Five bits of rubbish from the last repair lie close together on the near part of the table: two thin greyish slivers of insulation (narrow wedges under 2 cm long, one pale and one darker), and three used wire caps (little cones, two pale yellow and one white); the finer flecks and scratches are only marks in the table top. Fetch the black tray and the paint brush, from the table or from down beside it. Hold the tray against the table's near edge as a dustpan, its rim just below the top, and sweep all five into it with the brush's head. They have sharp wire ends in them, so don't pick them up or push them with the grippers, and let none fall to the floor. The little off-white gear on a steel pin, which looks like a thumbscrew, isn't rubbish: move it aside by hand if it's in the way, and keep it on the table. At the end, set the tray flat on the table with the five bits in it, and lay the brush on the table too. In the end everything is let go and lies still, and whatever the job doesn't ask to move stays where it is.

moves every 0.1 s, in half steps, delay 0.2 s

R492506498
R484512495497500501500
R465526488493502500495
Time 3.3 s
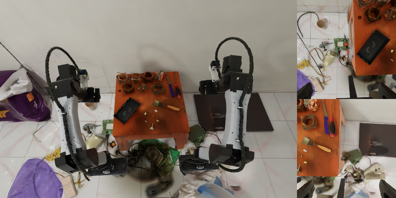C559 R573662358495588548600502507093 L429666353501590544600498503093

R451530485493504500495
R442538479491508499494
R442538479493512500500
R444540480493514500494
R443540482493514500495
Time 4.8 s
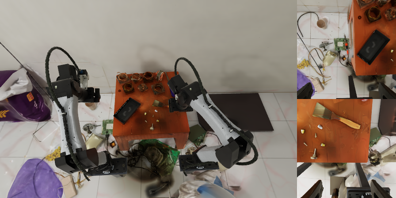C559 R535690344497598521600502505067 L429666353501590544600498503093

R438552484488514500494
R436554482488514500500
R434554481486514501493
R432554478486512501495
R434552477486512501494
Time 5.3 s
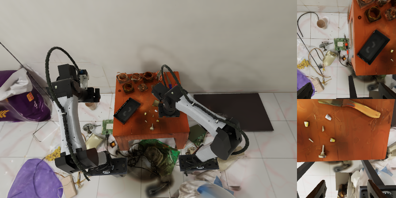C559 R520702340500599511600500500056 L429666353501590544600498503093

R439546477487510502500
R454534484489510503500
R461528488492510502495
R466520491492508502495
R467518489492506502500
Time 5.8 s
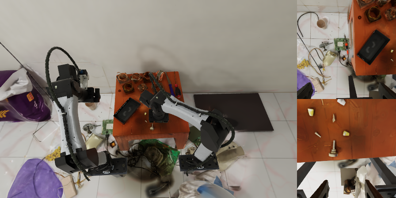C559 R511710336500600504600500497050 L429666353501590544600498503093

R470512491495506501500
R473508495496504502500
R479504497
R480504498
R480504498497504501500
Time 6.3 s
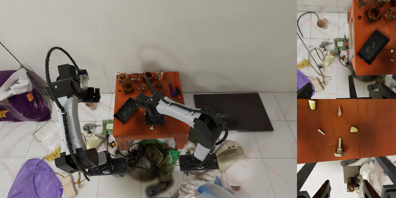C559 R507713335500600501600500495048 L429666353501590544600498503093

R480506495496502500500
R481504496
R486500496
R489496498
R493496500
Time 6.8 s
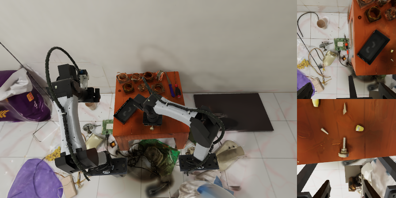C559 R504715334500600499600500495048 L429666353501590544600498503093

R494496499
R494496499
R496498500
R497498498
hold
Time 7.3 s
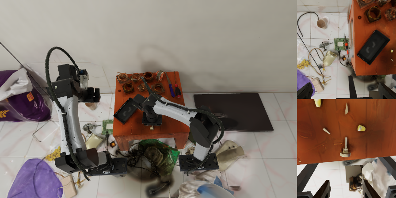C559 R503715335499600500600501494048 L429666353501590544600498503093

hold
hold
hold
hold
hold
hold
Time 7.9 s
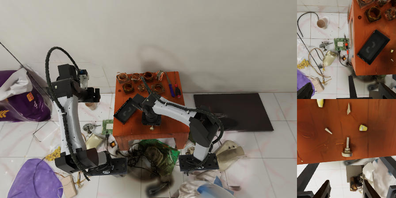C559 R503715334500600499600500494048 L429666353501590544600498503093

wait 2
R501508503499502502500
R501516503
R501536505500504500500
R501556505500506500500
R505570508500508500500
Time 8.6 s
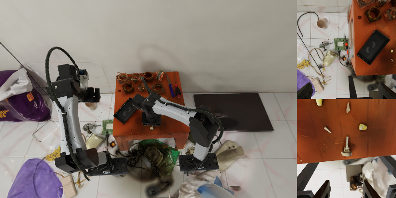C559 R503716334500600499600500494048 L429666353501590544600498503093

R504568509500508500500
R500554512502508501500
R497546512502506504500
R501540510502506504500
R503536507
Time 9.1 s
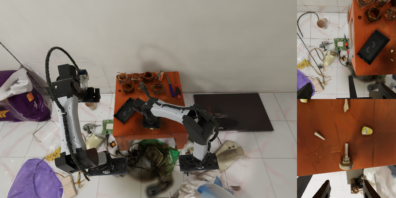C559 R503726335500600498600499491048 L429666353501590544600498503093

R506532506
R504530505
R507528504
R508528502
R509526501
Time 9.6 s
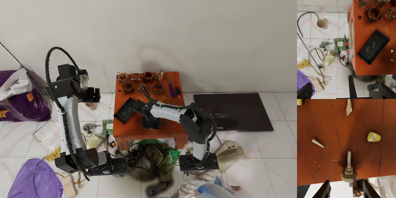C559 R502730335500600499599500490048 L429666353501590544600498503093

R509524501
R509520501500502500469
R509516501500502500469
R510512499500502500484
R510512499500502500494
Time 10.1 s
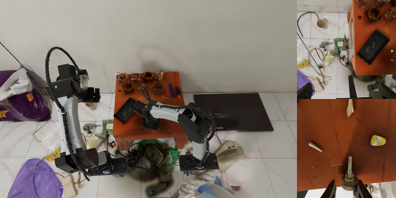C559 R502732335499600499599501490023 L429666353501590544600498503093

R510512499498502499494
R510512499498502499494
R510512499499502497504
R510512499
R510512499
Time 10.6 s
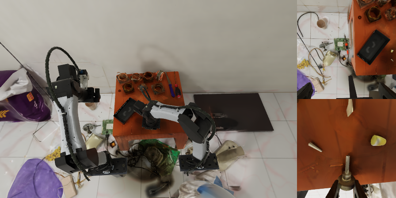C559 R502733335498600499599501489023 L429666353501590544600498503093

R510512499
R510512499
R510512499
R510512499
R510512499
R510512499
R510510499
R510512499
R510512499
R510512499
R510506499
R510502499
R519488500499506497500
R528476500499510497500
R548466506499522497500
R565458509501530498500
R573460511503540499500
R574468512503544499500
R573478514503548499500
R573484514501550498500
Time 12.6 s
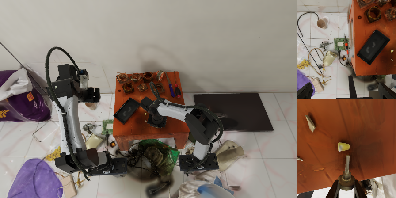C559 R515729338499600498594500466023 L429666353501590544600498503093

R572482515503550499500
R571482517504550500500
R567484517504548500500
R556486515504542500500
R541488513504532500500
